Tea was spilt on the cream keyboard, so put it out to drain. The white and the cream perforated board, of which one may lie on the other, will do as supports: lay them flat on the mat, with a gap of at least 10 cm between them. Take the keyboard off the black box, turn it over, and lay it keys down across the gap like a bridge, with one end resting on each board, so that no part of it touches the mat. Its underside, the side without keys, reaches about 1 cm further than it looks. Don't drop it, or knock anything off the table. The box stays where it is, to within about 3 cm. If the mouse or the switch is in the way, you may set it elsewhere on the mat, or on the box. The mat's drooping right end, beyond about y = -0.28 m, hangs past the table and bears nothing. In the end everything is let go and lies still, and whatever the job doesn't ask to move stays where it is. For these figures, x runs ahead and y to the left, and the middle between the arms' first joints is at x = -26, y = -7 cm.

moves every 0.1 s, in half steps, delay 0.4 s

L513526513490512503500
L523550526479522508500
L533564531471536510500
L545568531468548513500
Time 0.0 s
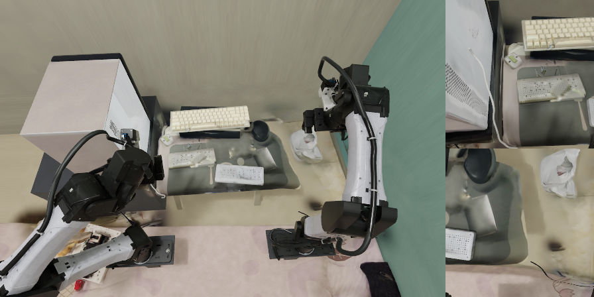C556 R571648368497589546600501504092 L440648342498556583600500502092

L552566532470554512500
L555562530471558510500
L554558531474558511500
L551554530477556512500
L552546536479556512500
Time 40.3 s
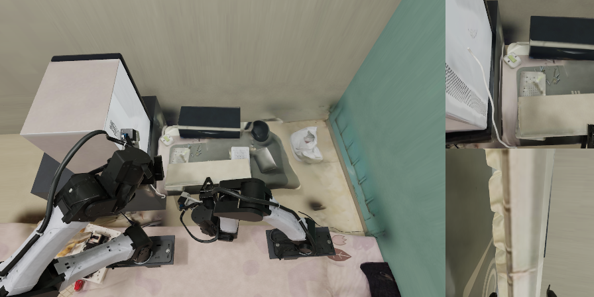C556 R482714358495507600499400507030 L441648342499557582600500501091

R502504496
R502504496
R502504496
R502504496
R502504496
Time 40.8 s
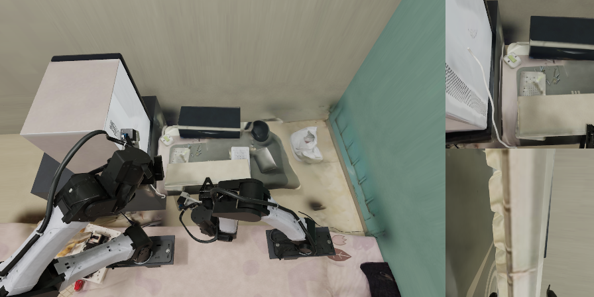C556 R482714358495507600499400507030 L441648342499557582600500501091

R502504496
R502504496
R503502498
R503502498
R503502498
R503502498499502498527
R503502498499502498527
R503500498500502500522
R502496499
R502496499
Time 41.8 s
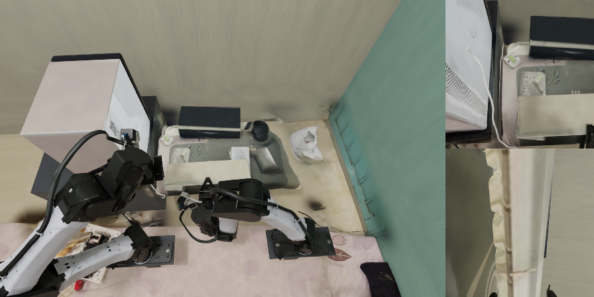C556 R482714358496507600499400507032 L441648342499557582600500501091

R502496499
R499498494500500504508
R497498490500498504508
R486498478499492503510
R478502467500486500506
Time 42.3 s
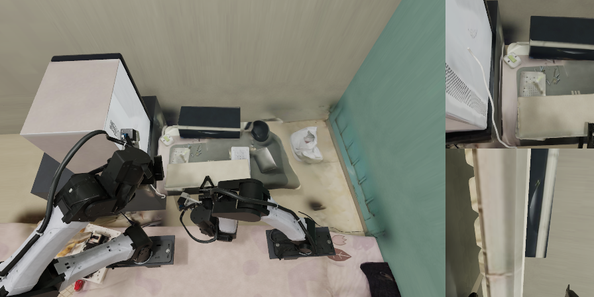C556 R482715358496507600497400507056 L441648342499557582600500501091

R467504450500480500506
R466506444499478498500
R478506460499484498500
R482504466499488498505
R486502469499488498505
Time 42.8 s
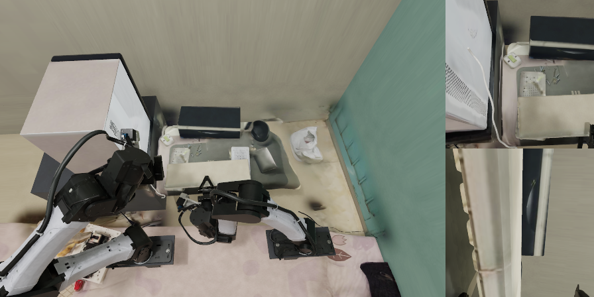C556 R480714355495506600499400506069 L441648342499557582600500501091

R484502465500488500500
R487502471500490500500
R493502474500492500510
R495502477500494500510
R498500478500496500505
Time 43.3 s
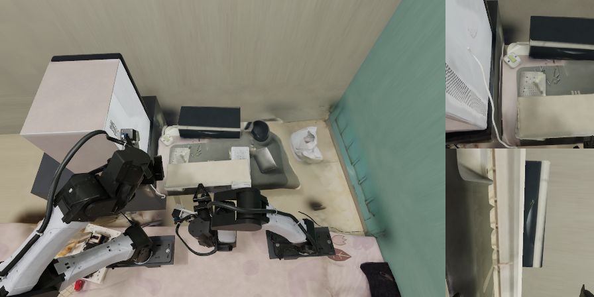C556 R475714348485506599498400506076 L441648342499557582600500501091

R501500478
R503500477
R504498484
R504496491
R504494495500500507500
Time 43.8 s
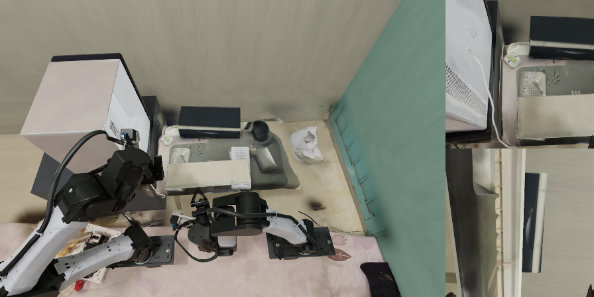C556 R473714343481506598497400505085 L441648342499557582600500501091

R504494495500500507500
R504496495
R504498495
R504498495
R504498495
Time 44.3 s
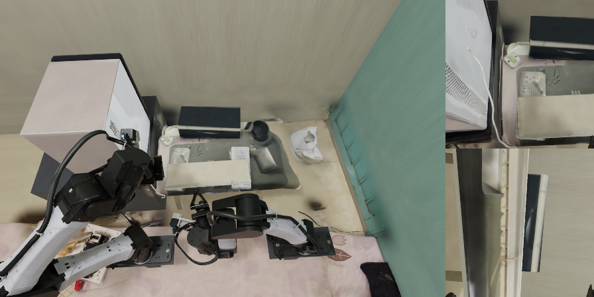C556 R473715341480506598496400505085 L441648342499557582600500501091

R504498495
R504498495
R504498495
R505498497
R503498498
R504498500
R504498500
R504498500
R504498500
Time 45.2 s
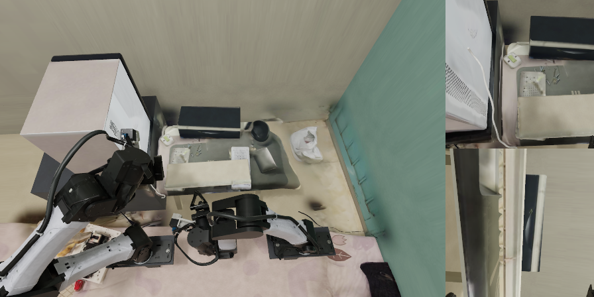C556 R473714341480506598496400505085 L441648342499557582600500501091

R504500500
hold
hold
hold
hold
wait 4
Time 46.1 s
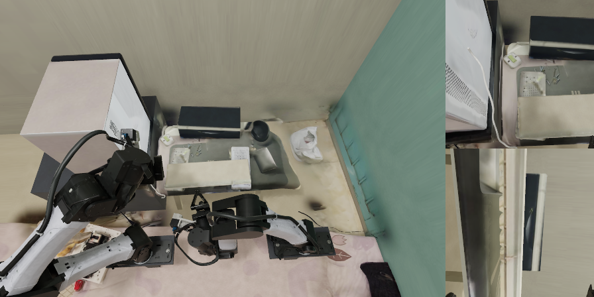C556 R473714341480506598497400505085 L441648342499557582600500501091

hold
hold
hold
hold
hold
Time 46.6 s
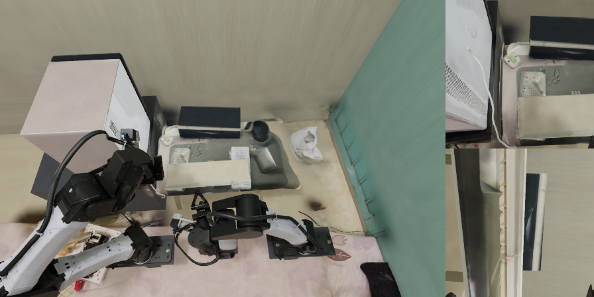C556 R473715341480506598497400505085 L441648342499557582600500501091

hold
hold
hold
hold
hold
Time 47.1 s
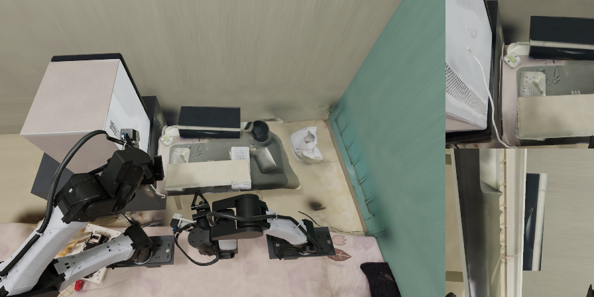C556 R473715341480506598497400505085 L441648342499557582600500501091

done
